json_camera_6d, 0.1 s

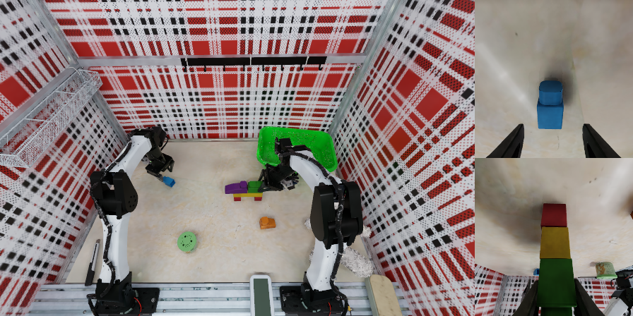R 97 117 807, -54 53 66, 1 78 -62, 32. L -336 77 903, 2 65 76, 46 -68 57, 57. Camera 805, -1 -64 -77
{"right": {"position": [0.097, 0.117, 0.807], "rotation": [0.844, 0.324, 0.427, 0.012, 0.784, -0.620], "gripper": 0.032}, "left": {"position": [-0.336, 0.077, 0.903], "rotation": [-0.888, -0.337, 0.312, 0.458, -0.683, 0.569], "gripper": 0.057}}

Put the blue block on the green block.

{"right": {"position": [0.097, 0.117, 0.807], "rotation": [0.844, 0.324, 0.427, 0.012, 0.784, -0.620], "gripper": 0.000}, "left": {"position": [-0.339, 0.095, 0.917], "rotation": [-0.881, -0.343, 0.324, 0.472, -0.670, 0.573], "gripper": 0.058}}
